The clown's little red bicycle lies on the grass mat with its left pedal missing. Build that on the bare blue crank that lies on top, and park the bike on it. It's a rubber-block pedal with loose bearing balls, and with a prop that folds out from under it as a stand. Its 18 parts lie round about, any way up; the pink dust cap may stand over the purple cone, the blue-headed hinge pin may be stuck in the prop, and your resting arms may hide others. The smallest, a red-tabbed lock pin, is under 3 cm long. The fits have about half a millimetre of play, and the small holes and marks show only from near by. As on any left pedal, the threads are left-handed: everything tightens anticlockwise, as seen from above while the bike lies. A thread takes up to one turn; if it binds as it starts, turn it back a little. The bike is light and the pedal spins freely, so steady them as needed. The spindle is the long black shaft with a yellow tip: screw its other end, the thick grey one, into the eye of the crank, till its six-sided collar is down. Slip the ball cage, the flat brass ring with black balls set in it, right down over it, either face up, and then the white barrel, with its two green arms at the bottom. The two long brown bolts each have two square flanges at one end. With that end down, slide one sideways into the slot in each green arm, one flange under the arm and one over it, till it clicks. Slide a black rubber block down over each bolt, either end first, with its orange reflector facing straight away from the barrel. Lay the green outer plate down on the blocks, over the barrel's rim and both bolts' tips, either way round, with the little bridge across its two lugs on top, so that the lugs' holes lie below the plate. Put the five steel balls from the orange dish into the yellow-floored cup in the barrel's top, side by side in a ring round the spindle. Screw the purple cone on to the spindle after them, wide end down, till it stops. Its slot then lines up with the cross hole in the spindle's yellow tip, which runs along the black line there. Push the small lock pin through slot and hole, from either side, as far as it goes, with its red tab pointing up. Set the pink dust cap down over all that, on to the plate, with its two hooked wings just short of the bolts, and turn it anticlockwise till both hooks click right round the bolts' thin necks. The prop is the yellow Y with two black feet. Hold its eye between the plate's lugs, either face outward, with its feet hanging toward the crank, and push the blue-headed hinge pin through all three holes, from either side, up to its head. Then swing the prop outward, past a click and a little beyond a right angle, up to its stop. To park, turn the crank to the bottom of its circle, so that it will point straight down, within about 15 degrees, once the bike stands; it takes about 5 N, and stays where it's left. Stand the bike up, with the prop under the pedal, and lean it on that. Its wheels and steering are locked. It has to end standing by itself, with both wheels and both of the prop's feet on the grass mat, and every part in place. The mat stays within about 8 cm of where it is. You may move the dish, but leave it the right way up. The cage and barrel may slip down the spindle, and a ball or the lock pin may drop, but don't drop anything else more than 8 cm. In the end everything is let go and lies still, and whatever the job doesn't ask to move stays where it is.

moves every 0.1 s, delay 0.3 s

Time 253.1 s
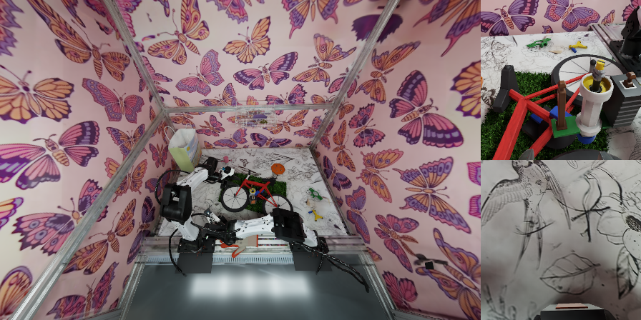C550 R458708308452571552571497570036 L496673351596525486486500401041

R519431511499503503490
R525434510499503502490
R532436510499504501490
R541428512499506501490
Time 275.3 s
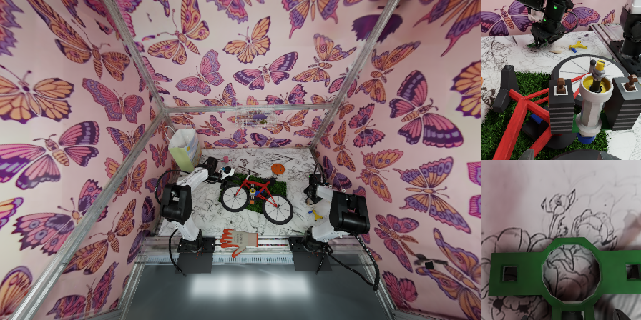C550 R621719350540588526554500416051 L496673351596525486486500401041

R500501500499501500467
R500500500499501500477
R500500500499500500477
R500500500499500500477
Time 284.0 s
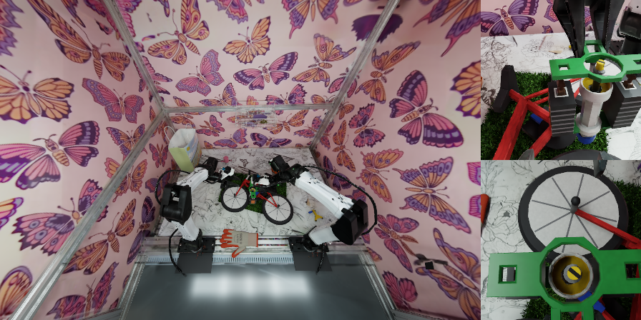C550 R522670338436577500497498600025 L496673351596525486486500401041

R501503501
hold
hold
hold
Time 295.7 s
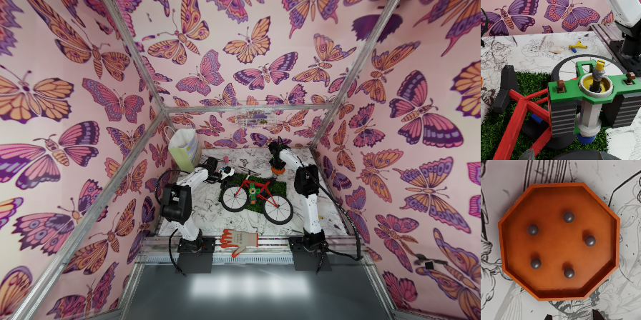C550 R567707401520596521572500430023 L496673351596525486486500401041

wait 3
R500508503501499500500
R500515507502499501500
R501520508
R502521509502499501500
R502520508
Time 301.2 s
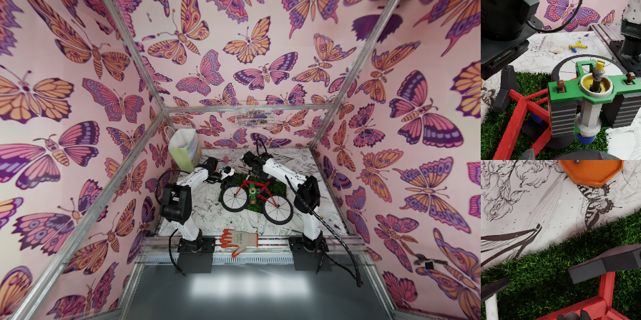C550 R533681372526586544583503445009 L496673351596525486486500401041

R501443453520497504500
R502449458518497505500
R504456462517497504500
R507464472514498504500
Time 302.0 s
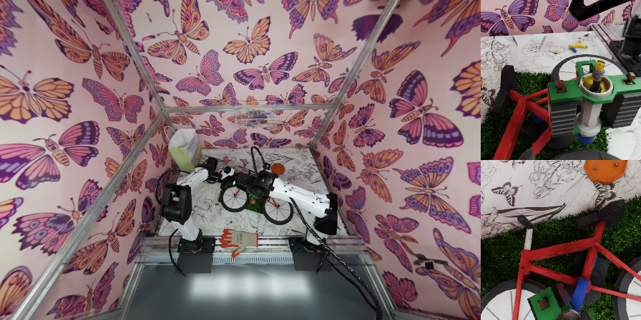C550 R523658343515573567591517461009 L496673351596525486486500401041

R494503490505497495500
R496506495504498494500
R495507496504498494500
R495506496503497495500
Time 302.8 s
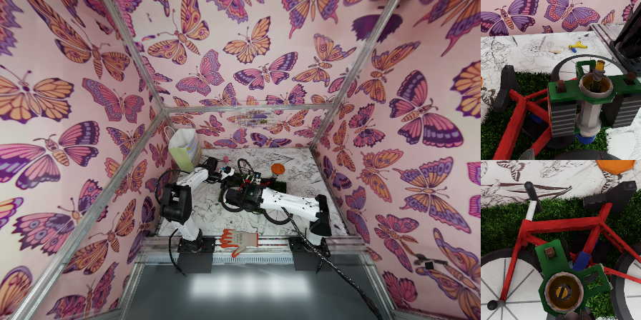C550 R515665334516572568596505472009 L496673351596525486486500401041

R498496497504498498500
R498497497504498498500
R499494498504498498500
R501491499505498500500
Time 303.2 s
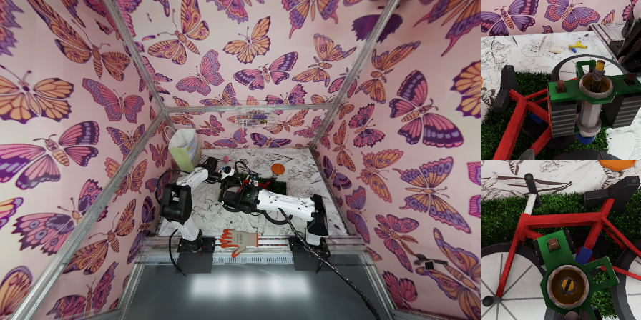C550 R514668333517572567596502473009 L496673351596525486486500401041

R502488499505498501500
R502487499505499501500
R502487499505499501500
R502487500505499501500
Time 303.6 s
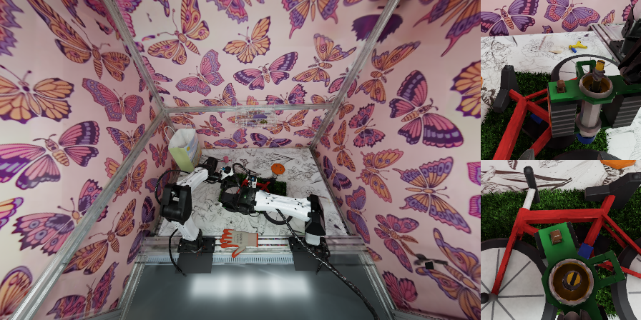C550 R513670333519572567597499474009 L496673351596525486486500401041

R502488500505499501500
R503489501504499501500
R503491500
R503492500
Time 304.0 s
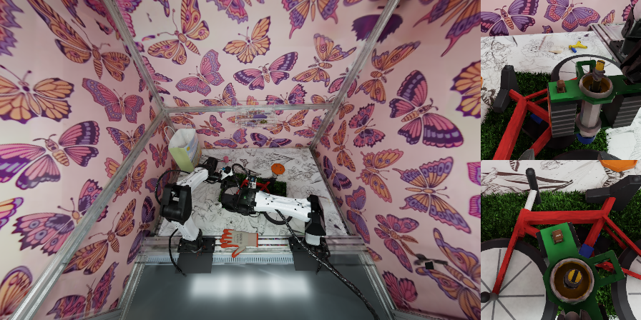C550 R513669333519570569597499475009 L496673351596525486486500401041

R503495500
hold
R501502499
R500503499
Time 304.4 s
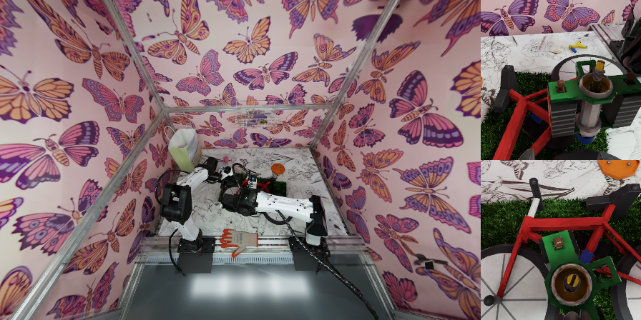C550 R513667333518568571597500476009 L496673351596525486486500401041

R499502500
hold
hold
R497503502499500501500
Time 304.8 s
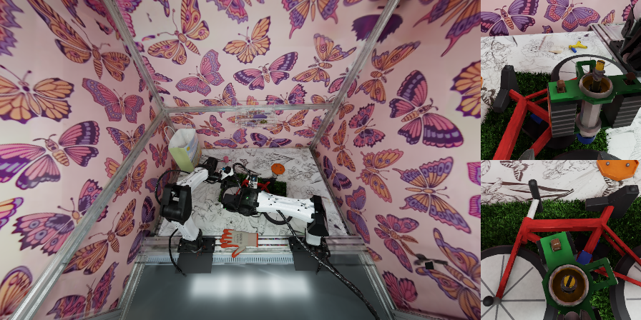C550 R514666333517568571597501476009 L496673351596525486486500401041

R495506504499500502500
R497509506
R497512506
R499511507
R499507507
R500505506499501502500
R500505506
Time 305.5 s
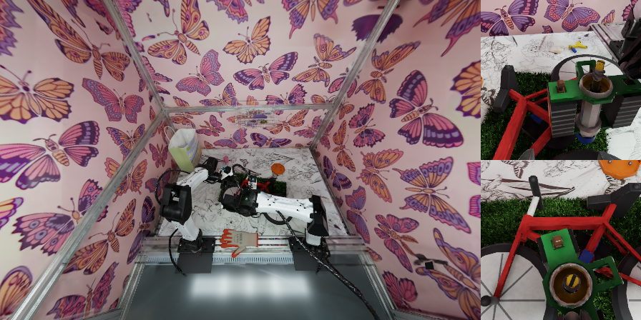C550 R513669333517568571597500476009 L496673351596525486486500401041

R501505506
R501505505
R500502504
R499500503
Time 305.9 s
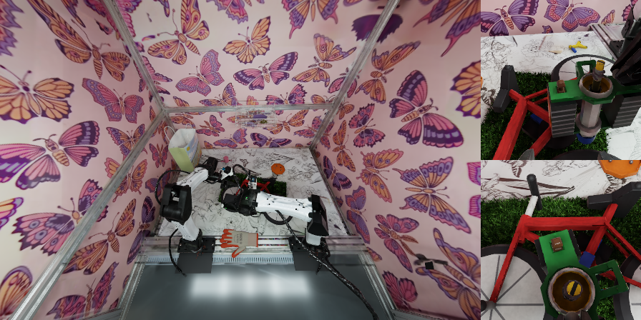C550 R514671334518568571597499476009 L496673351596525486486500401041

R499500503
R500500502
R500500502
hold
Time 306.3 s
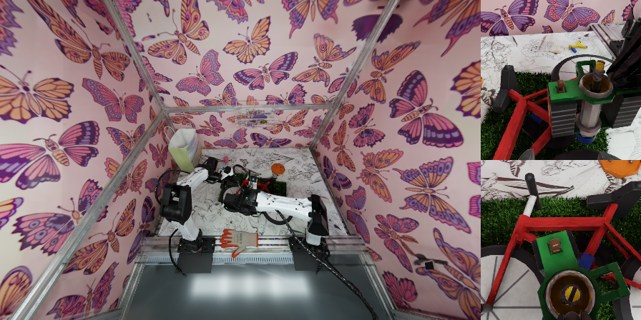C550 R514672335518568571597499476009 L496673351596525486486500401041

hold
hold
R499502499
hold
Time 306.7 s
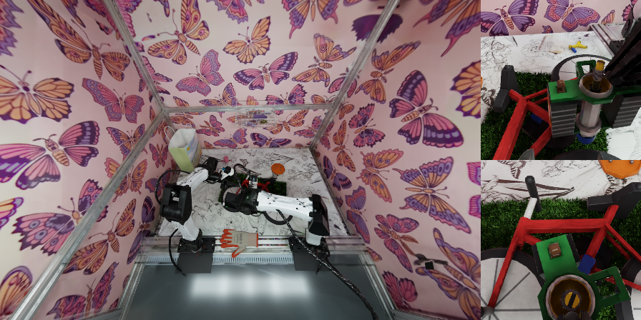C550 R514672336517568571597501476009 L496673351596525486486500401041

hold
hold
hold
R500500500500500499507
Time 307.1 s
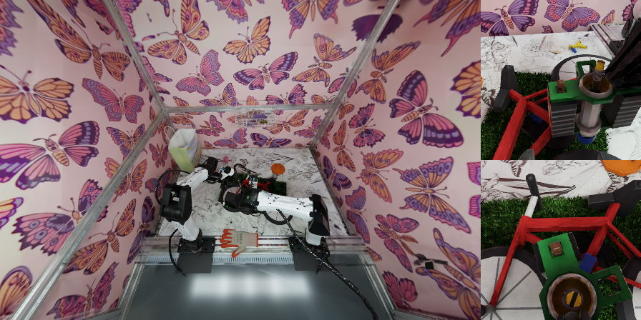C550 R514672336517569570597501476009 L496673351596525486486500401041

R500500500500500499507
R500500500500500499505
hold
hold
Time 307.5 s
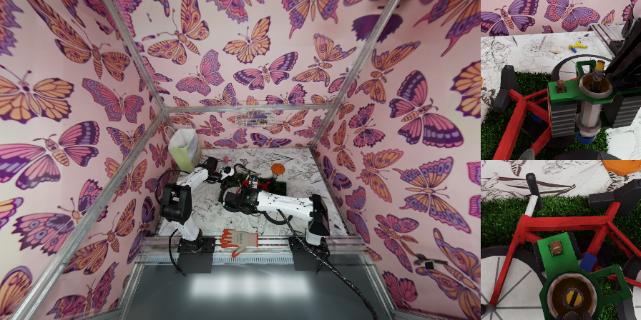C550 R514672336517569570597501476010 L496673351596525486486500401041

hold
hold
hold
hold
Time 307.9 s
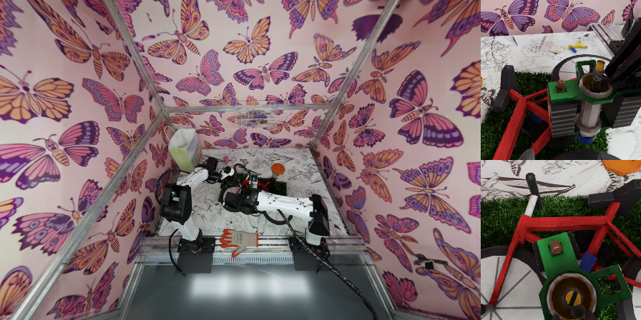C550 R514672335517569570597501476015 L496673351596525486486500401041

hold
hold
hold
hold
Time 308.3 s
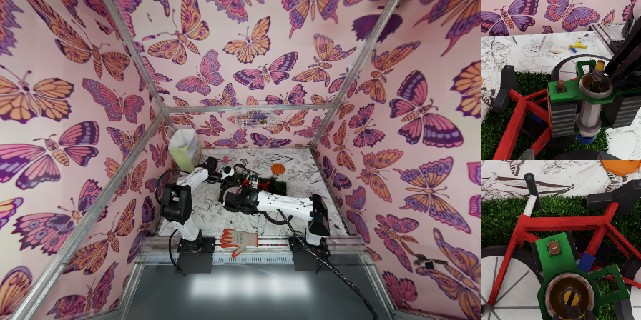C550 R514672335517569570597500476015 L496673351596525486486500401041

hold
R503498496500501498500
R506494492499502496500
R508485489497499497500
R509477487496497498500
R515469489492491501500
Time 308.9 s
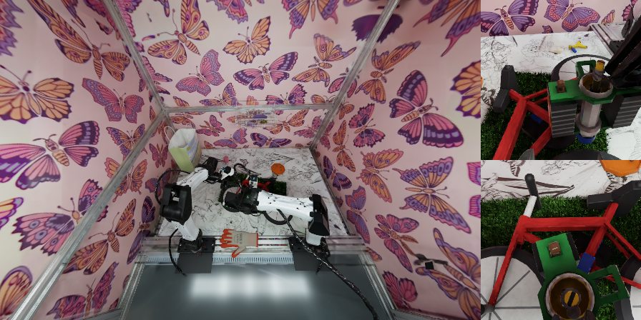C550 R515671335518569570597500475015 L496673351596525486486500401041

R521461492490486504500
R529464504487483503500
R534471516486482501500
R522488514488485499500
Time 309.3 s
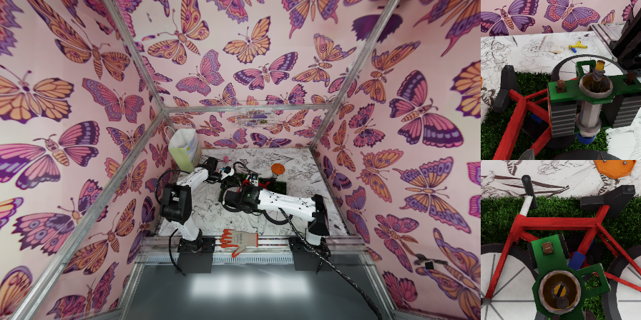C550 R516667334519571568597497477015 L496673351596525486486500401041

R511507517488487496500
R503518521488488495500
R504523528488490494500
R505527533488491494500
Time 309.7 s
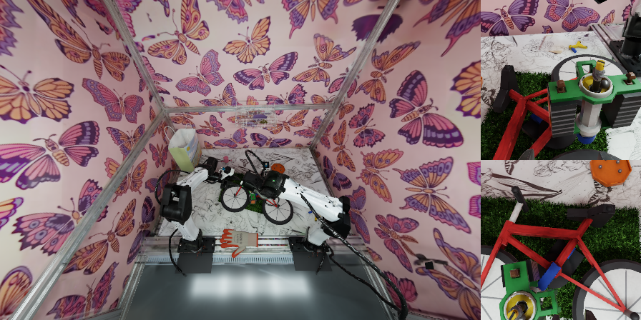C550 R528656339510579560599497488015 L496673351596525486486500401041

R502529532488489495500
R501528533488489497500
R498520524492490499500
R499519524492490500500
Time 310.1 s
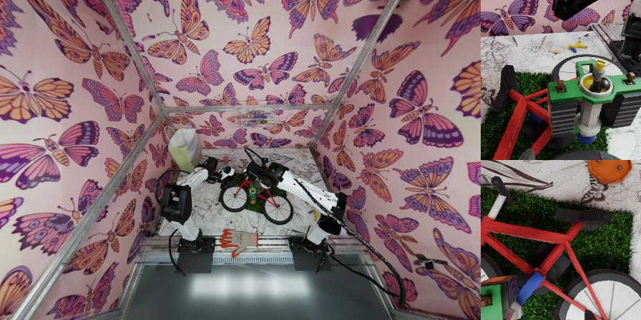C550 R532663348514585550599487495015 L496673351596525486486500401041

R501519526492490501500
R505523531491491501500
R503519526494493502500
R502519525494491503500
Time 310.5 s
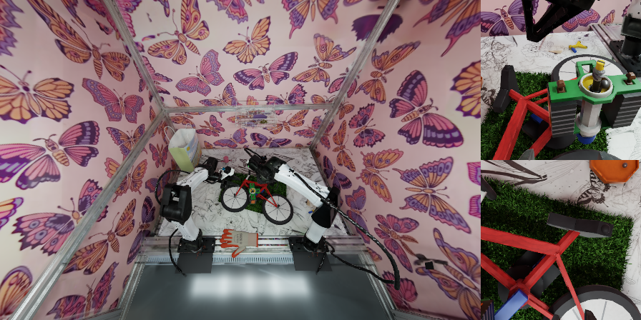C550 R536670356516590541598482503015 L496673351596525486486500401041

R503518527495490504500
R507522532493489505500
R506518527495491504500
R505518527496490505500
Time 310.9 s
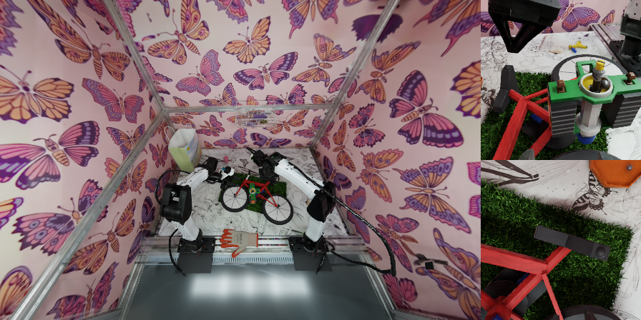C550 R541677364516593534598480509015 L496673351596525486486500401041

R504517527497488507500
R507520532497487508500
R506517528498490507500
R507517528499490507500
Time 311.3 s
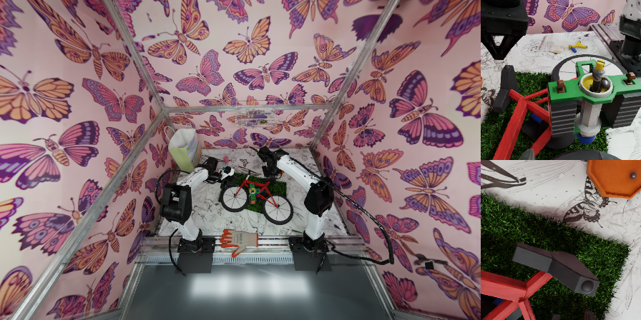C550 R547683372514595527597482515015 L496673351596525486486500401041

R507516528500489508500
R511518533500489509500
R510516529501491508500
R512516529501491508505
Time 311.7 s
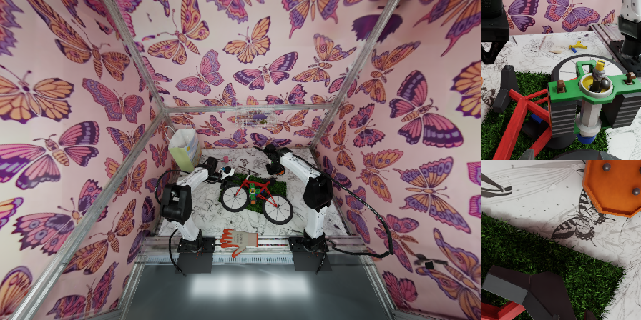C550 R553690380509597523596486523015 L496673351596525486486500401041

R513516528502490508505
R515517530503489508500
R514515527503490508500
R512513524504491507500
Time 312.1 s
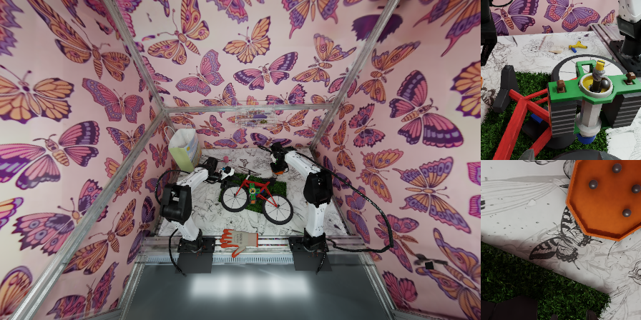C550 R561695387504598521596490528018 L496673351596525486486500401041

R507510521504491507500
R505508519505492507500
R504508517504493507500
R503507516504494506500
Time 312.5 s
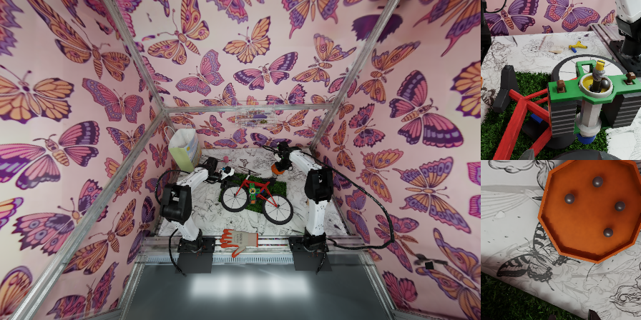C550 R569701392499598520594494533019 L496673351596525486486500401041

R501507513503494506500
R499506512503495505500
R498504512504495505500
R499503512504496505500
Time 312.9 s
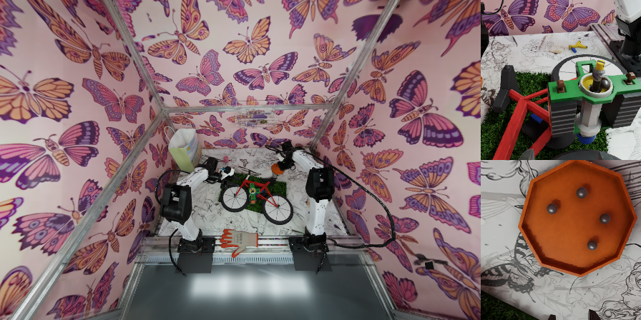C550 R573703396496598521593496537019 L496673351596525486486500401041

R499503513504496506500
R499504511503497505500
R496503510503497505500
R493501509503497505500
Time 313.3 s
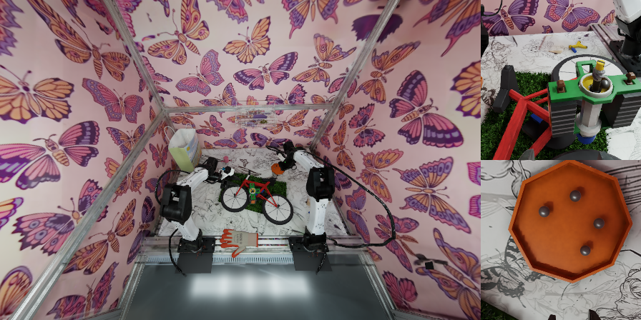C550 R575704397494597522592497539019 L496673351596525486486500401041

R492500508503497505500
R492500508503498505500
R493500508503498504500
R494500507503499503500
